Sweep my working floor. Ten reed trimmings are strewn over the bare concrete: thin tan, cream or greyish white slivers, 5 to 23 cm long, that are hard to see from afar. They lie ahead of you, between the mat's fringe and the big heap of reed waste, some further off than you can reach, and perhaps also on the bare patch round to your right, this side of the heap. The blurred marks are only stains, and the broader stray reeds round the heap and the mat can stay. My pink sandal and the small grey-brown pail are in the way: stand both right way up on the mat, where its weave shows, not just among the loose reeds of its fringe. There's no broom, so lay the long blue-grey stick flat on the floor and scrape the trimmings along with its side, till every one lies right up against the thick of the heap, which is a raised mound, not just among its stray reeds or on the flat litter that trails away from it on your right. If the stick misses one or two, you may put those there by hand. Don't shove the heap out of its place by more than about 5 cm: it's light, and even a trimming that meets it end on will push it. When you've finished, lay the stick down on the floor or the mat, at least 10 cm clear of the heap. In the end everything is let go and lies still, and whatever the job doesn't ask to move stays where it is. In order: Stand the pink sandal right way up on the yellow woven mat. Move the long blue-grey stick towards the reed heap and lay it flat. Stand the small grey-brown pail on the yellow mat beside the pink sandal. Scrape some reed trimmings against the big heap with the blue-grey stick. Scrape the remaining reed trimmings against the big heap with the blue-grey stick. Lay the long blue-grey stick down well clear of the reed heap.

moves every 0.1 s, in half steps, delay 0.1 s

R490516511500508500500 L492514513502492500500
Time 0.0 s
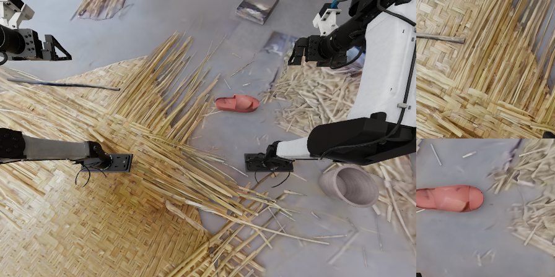C569 R580587352499590544600503497095 L377583351502586551600499498094

R480532521500518500500 L486528526502484502500
R461564541500536498500 L467556554506466503500
R451580555503554496500 L454570576509454505500
R443590566509568495500 L431592603515436508493
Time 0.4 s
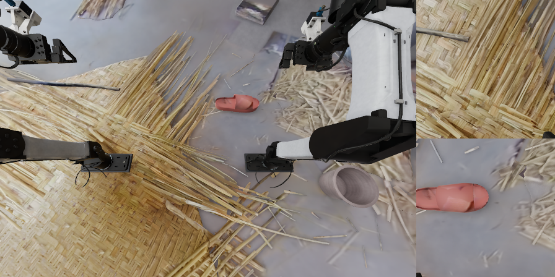C569 R574595354501592540600503492095 L375590355497587550600500506094

R444592574513580494500 L412600624519424511492
R441596578513588492500 L394608635522416512492
R437596577515590492500 L383606638526412514500
R431596568517590493500 L376602631528410516494
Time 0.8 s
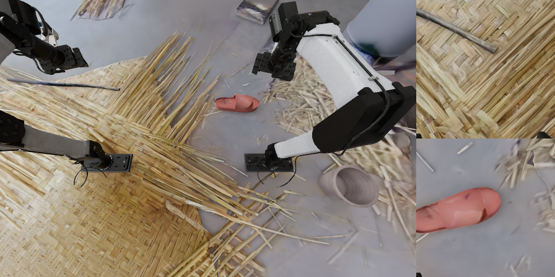C569 R560613363515592535594499465095 L364612370477587545592504539085

R428594558517590493500 L369598623529408519500
R424592547517588493500 L361598614527408518494
R418584546519586493500 L352592608527408520500
R413578537519584493500 L345582601529410523495
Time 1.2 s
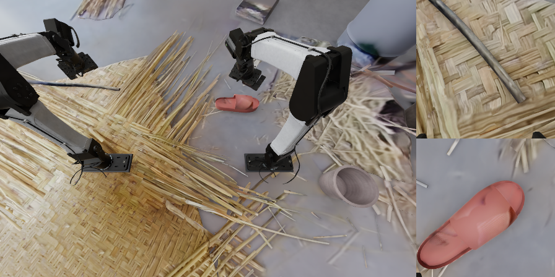C569 R544632371530591527575495434095 L348635388455583533569508572078

R411580527518582491500 L344580591527410522500
R416578509512576490500 L360574569521420521495
R424578496508572487500 L373570549515426519500
R450558486504560486500 L406552520508442515500
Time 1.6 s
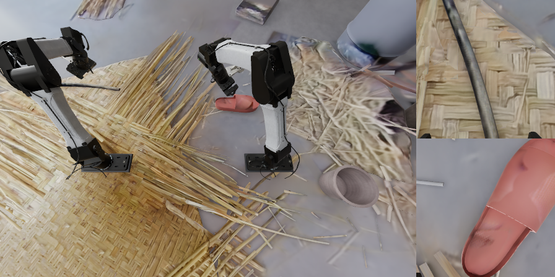C569 R525648378538590520547500412095 L327653406438575520534503594072

R469540479500550486500 L429536503502456510500
R500514474498534486500 L460518484497472508500
R514498474496522487500 L477506480493482505500
R522494473492512487500 L488502476491488505500
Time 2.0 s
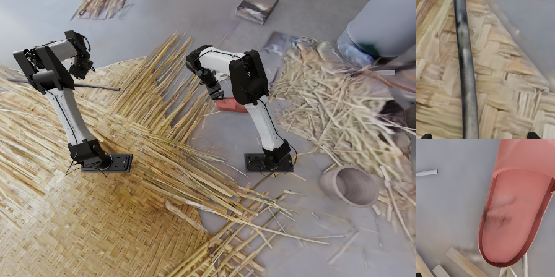C569 R516656379543589515527503404095 L318659411432572512515498599071

R520494477492506489500 L489502482491492505500
R517494480492502489500 L489506482491494505500
R517496482492502489500 L491508482491494505500
R515498484493500491500 L492506487493496503500
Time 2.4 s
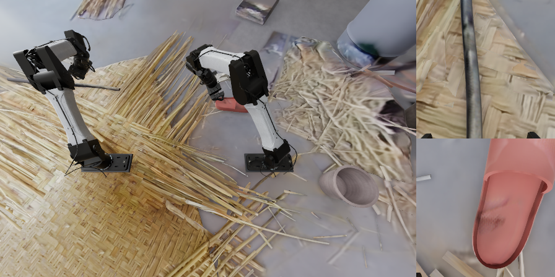C569 R517655378545589513523502403095 L317658410431572509512499599071

R512498488495500491500 L494504489496496501500
R509500491497498493500 L495500495
R507502495 L496498497
R504502499
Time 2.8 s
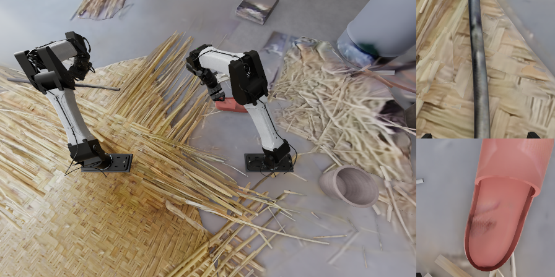C569 R518655376547588511523500403095 L316659408430571506510502599071

R504502501
R504504501
R504504501
R502504500
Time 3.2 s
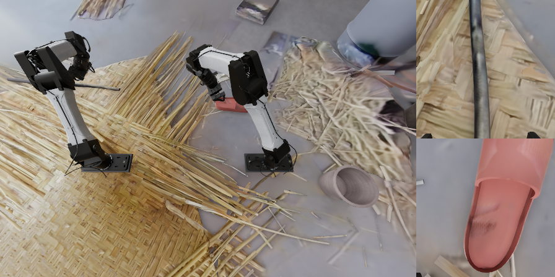C569 R519655376548587511523499403095 L316659408430571506510502599071

hold
hold
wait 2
R514512500500504500500 L483514503
R528524500500506502500 L467526505500498500500
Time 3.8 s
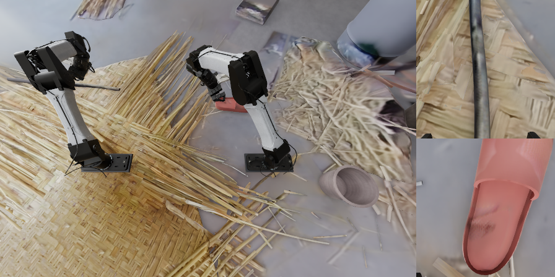C569 R519655376548587511523499403095 L316659408430571506510502599071

R546538503500510502500 L444542509
R553538510503512505500 L429552513500496500500
R545530523509512507500 L435546512
R532524527513508510500 L449536512
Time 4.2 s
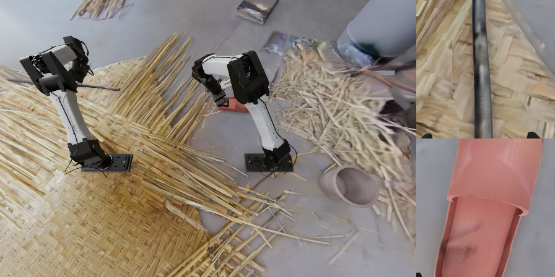C569 R527664372553585504520492402095 L307666408429571503506502600071

R512516528514504512500 L468526513
R504514527513502510500 L477520521502506498500
R500510528513502510500 L479520519502506498500
R500510526511504510500 L479522515502506498500
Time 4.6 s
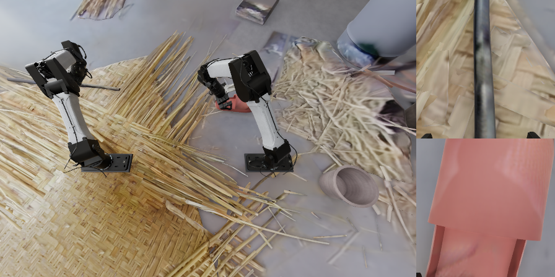C569 R530671373551586504518494402095 L301671408429570502505503600071

R501516518509504507500 L478524511
R501518516507502505500 L476524512
R502524512505502505500 L474522514
R502528512 L475522514
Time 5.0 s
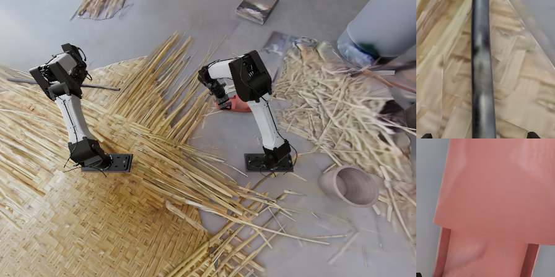C569 R530673374550587506517498402095 L297675409429570502506503600071

R502530510 L478522513
R502528510 L480520511
R502518510 L489514508501504496500
R504508511 L495508505499504496500
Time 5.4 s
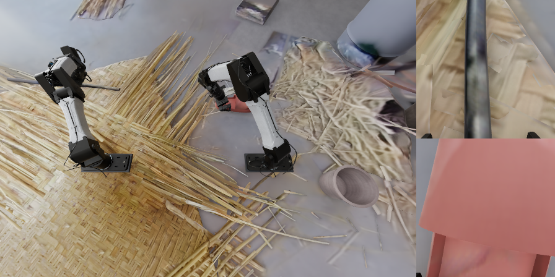C569 R530678374549587507517498402095 L293678410428570503505501600071

R502502510 L501504504499506496500
R505502509 L506504503497506495500
R505500507 L506504503499504496500
R505500507 L501492508
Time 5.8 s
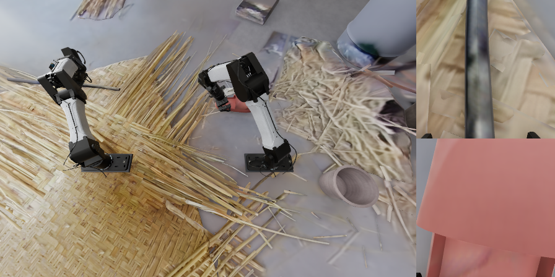C569 R530678375549587507517499401095 L293680409429571502506503600071

R505500507 L501492508
R503500505 L501498504
L502504500
L502504500
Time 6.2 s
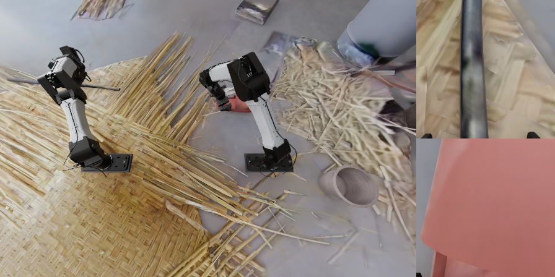C569 R531678376549587507516499401095 L293679410430571504507501600071

hold
hold
hold
L500504498
